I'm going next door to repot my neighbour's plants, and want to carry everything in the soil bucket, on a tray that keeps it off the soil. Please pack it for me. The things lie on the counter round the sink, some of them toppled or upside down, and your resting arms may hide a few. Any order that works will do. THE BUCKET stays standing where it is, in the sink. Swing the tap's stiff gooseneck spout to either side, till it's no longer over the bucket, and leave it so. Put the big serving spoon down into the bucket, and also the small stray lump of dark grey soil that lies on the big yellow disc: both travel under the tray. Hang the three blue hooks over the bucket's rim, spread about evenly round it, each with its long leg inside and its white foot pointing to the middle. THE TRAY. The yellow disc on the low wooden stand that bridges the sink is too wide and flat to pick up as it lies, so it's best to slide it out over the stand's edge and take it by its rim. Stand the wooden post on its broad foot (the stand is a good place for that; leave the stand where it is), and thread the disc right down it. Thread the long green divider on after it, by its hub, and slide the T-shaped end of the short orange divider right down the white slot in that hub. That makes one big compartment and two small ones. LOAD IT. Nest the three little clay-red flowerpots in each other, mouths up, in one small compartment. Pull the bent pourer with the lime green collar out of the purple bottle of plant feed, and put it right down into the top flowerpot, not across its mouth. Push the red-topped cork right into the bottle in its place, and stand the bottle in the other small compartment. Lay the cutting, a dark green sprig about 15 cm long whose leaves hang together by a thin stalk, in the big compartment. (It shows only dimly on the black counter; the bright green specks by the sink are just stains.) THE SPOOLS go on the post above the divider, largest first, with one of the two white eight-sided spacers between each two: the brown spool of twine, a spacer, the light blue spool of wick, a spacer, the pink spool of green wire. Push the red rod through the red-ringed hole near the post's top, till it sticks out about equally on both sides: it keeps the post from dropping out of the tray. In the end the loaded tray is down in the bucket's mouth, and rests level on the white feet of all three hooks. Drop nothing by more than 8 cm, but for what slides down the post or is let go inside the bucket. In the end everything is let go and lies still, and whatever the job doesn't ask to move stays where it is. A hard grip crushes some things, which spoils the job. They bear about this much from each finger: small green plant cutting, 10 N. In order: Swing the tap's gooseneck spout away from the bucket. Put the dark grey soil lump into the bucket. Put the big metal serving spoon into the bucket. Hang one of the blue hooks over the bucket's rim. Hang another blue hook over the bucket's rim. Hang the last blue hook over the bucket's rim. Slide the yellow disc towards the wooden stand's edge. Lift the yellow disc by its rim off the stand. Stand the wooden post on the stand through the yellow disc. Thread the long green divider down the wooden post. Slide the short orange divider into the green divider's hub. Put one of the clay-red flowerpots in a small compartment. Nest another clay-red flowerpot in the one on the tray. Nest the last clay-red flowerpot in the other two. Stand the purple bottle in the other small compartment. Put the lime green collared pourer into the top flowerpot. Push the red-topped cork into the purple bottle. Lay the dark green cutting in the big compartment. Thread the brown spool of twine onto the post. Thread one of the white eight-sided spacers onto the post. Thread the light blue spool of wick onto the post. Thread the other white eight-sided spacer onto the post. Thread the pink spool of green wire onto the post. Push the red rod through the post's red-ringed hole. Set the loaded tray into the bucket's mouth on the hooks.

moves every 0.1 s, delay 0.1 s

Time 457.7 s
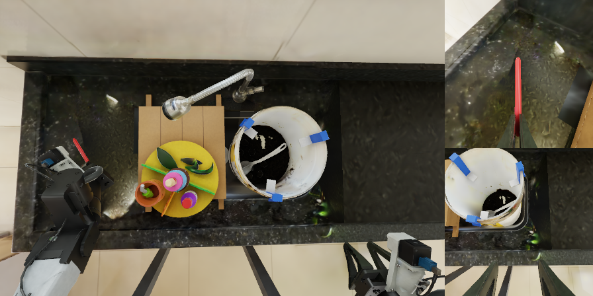C584 R578609210499582557600500502050 L420646249466573559587500550007

L535463488504529501494
L531465486503528500494
L531466485503528500494
L532465486504529500494
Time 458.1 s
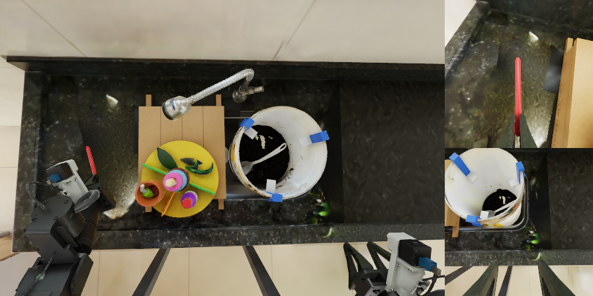C584 R578609210499582557600500502050 L428639241482574565597501526007

L533464486505529500494
L534464486505529499494
L534464485505529499494
L534464484505529499494
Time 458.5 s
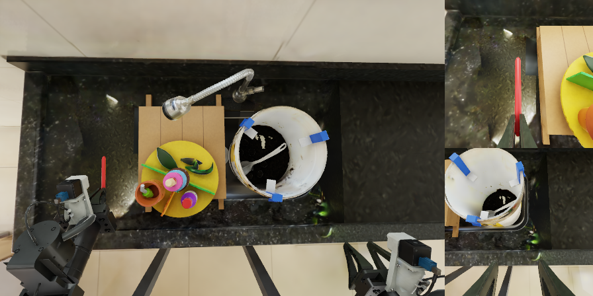C584 R578609210499582557600500502050 L437632233500575566600500499007

L537458487507530499494
L540452491509531500494
L541450490510531499494
L541446490511532499494
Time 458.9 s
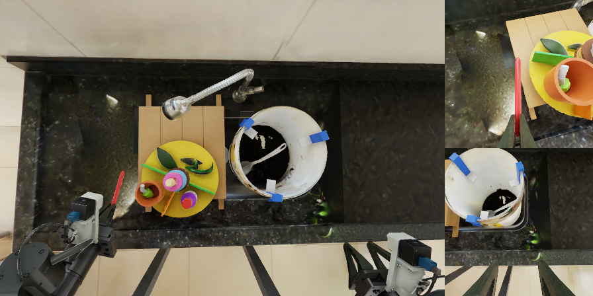C584 R578609210499582557600500502050 L446627225519577562596498473007

L541444489512532499494
L541445488513532499494
L538453494512528498494
L534460501511522498494
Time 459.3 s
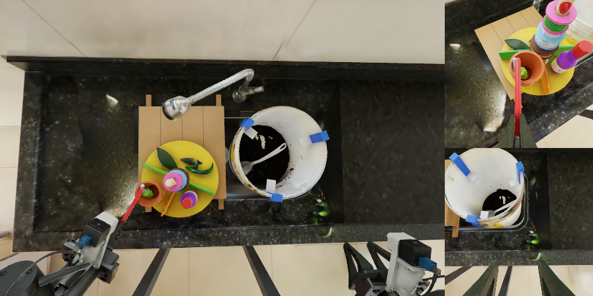C584 R578609210499582557600500502050 L455619218535575555586498448007

L529466504509518498494
L525470504507514498494
L520474506506511498494
L515478510506507498494
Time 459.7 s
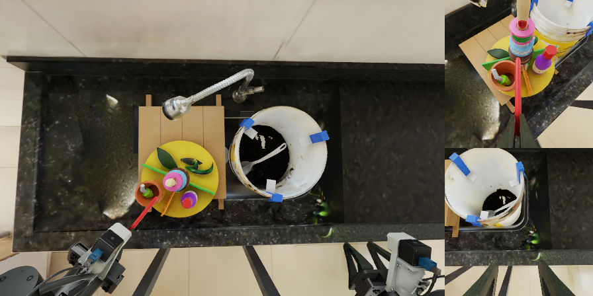C584 R578609210499582557600500502050 L460615217542574552578498438007

L512482512506504498494
L511483514506503498494
L510483516506502498494
L509483513505502498494
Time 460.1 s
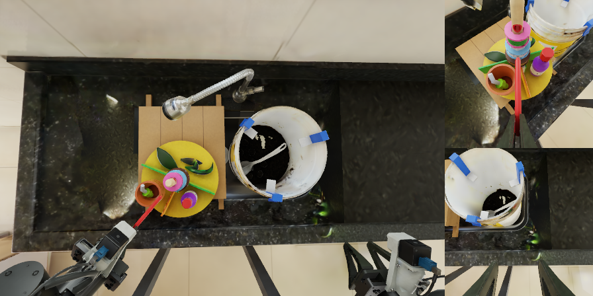C584 R578609210499582557600500502050 L461617218543574551577499437007

L508481511505501498494
L508479511506501498494
L508478511506501498494
L507478511506501498494
L507479510506501498494
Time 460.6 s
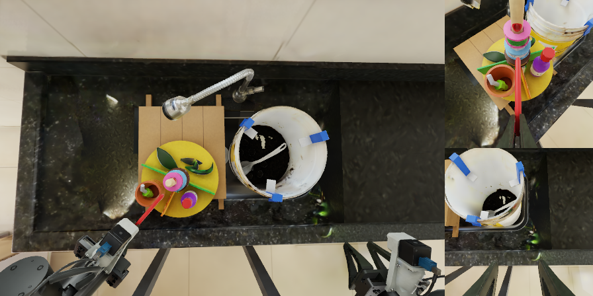C584 R578609210499582557600500502050 L462616219544574551577499436007

L505483508505501498494
L504490504502501498494
L503494502
L503497500
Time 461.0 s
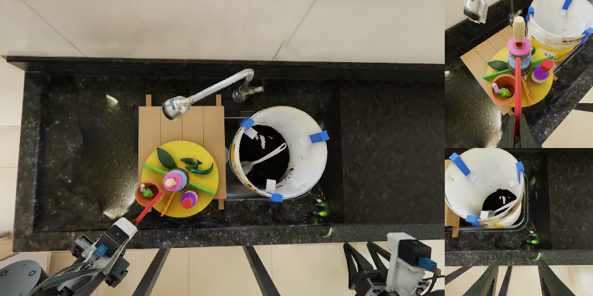C584 R578609210499582557600500502050 L463612222544571554577501436007

L502500499
hold
hold
hold
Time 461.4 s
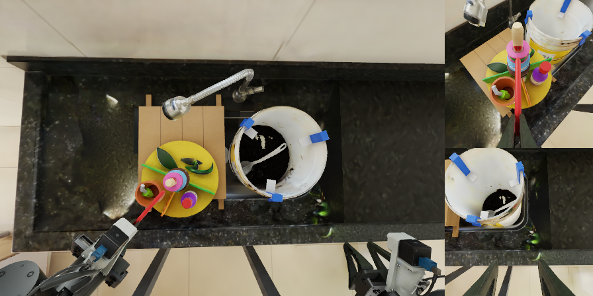C584 R578609210499582557600500502050 L463612222546571554576500435007

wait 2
L501500502
L502499504
L503499505
L503499505501500500494
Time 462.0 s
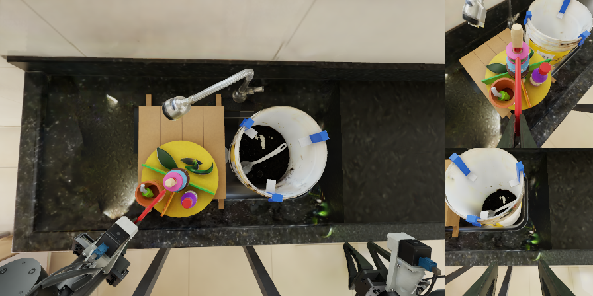C584 R578609210499582557600500502050 L464612222546571553576499435007

L501500504
L500499503
L499499502
L500499502
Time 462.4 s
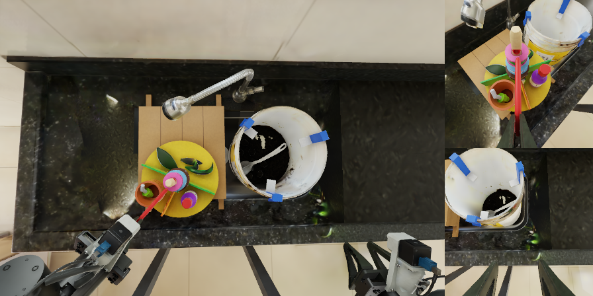C584 R578609210499582557600500502050 L465612223546571553576499435007

L500499502
L499499502
hold
hold
hold
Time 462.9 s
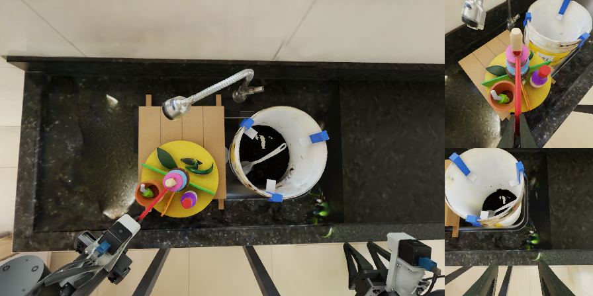C584 R578609210499582557600500502050 L465611223547570554576500435007

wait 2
L501501503
L503501505
L503501506
L503500507
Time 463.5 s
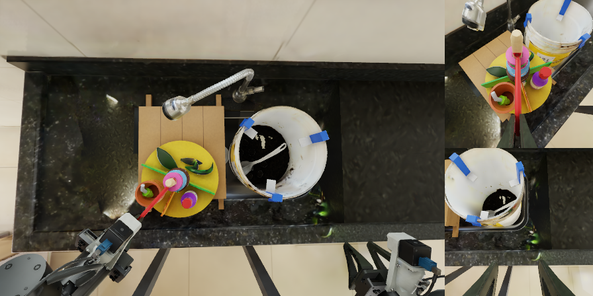C584 R578609210499582557600500502050 L465612224547571554576500435007

L504498508
L504498507
L502499504
L501500502
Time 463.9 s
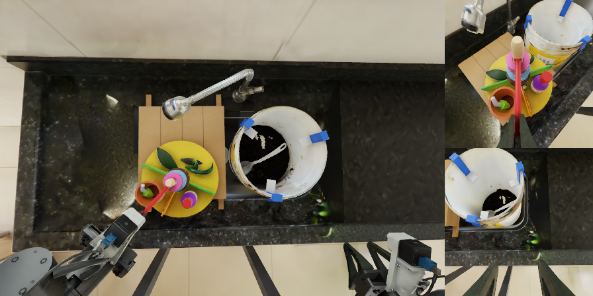C584 R578609210499582557600500502050 L467611226547570554576500435007

hold
hold
hold
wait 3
L502500503
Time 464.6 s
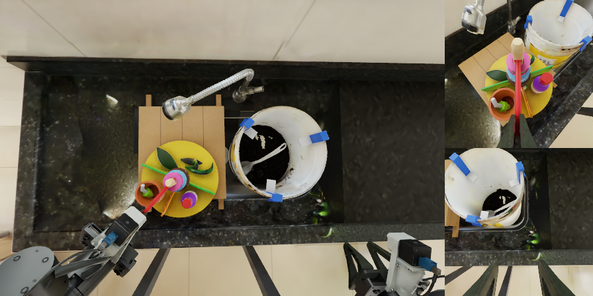C584 R578609210499582557600500502050 L467611226546570554576500435007

L504500506
L506500507
L506501506
L506501506
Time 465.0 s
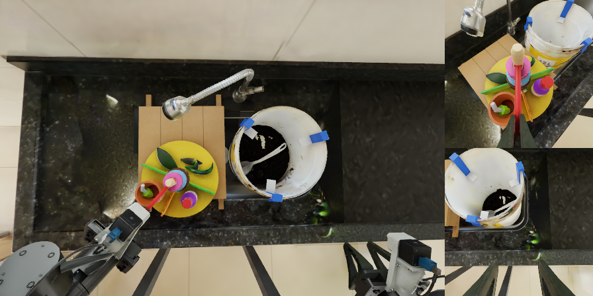C584 R578609210499582557600500502050 L469611228546570554576500435007

L505501505
L505501504
L503501502
hold
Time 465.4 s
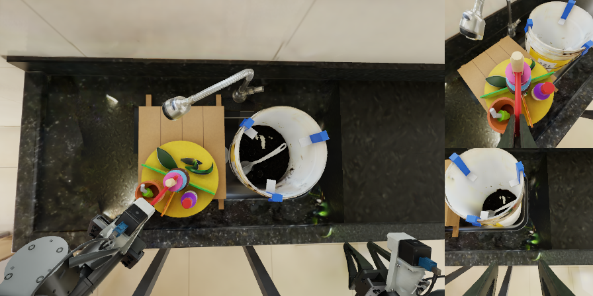C584 R578609210499582557600500502050 L470611230546570554576500435007

hold
hold
L504501504
L507501508
L505501506
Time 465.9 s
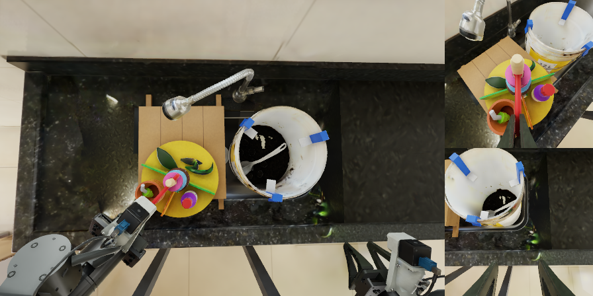C584 R578609210499582557600500502050 L471611231546570554576500435007

L505501506
L505501506
L506501507
L505501506
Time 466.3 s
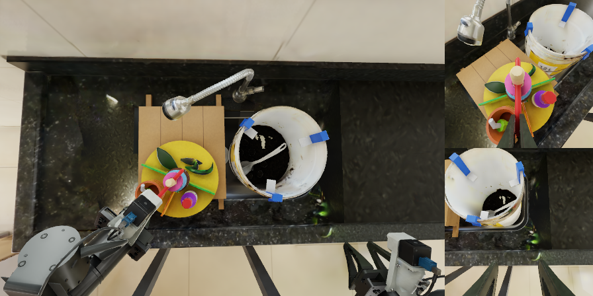C584 R578609210499582557600500502050 L473611234546570554576500435007

L505501506
L505501506
L504501505
L502501503
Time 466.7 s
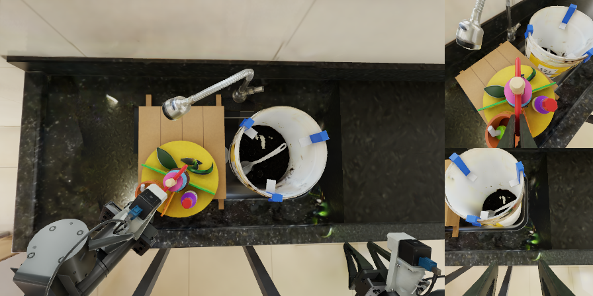C584 R578609210499582557600500502050 L475611236546570554576500435007

hold
hold
hold
L500501500500500500516
L500501500500500500516
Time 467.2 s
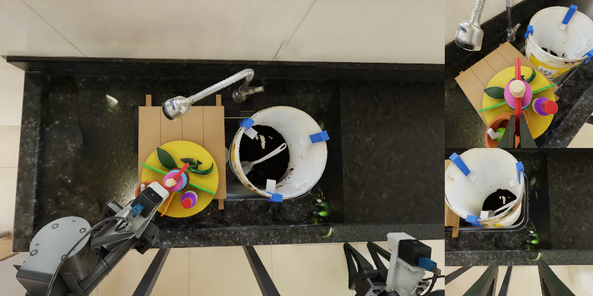C584 R578609210499582557600500502050 L475611236546570554576500435010

L500501499500500500512
hold
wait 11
R485500503502498500490 L495494493
R470500505503496500490 L489487488
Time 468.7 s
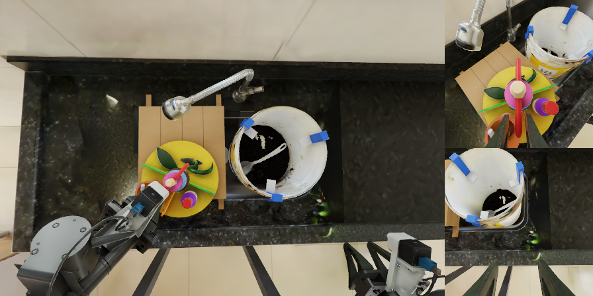C584 R577609210499582557600500502045 L475611236546571554576500435022

R459501505503495500495 L485479483
R471505499 L487479488502501498500
R473506500501499501500 L480487488501497499500
R469505502502498501500 L473496484498493501500
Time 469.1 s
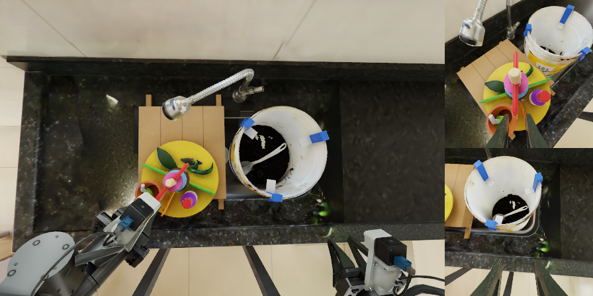C584 R566607213495579561600499510040 L472607231546571554577499436022

R462503503502496502500 L468502479495490502500
R462500504502497502500 L464503480495488502500
R463497507503498502500 L462504483496486502500
R463495509504498502500 L461504483496484502500
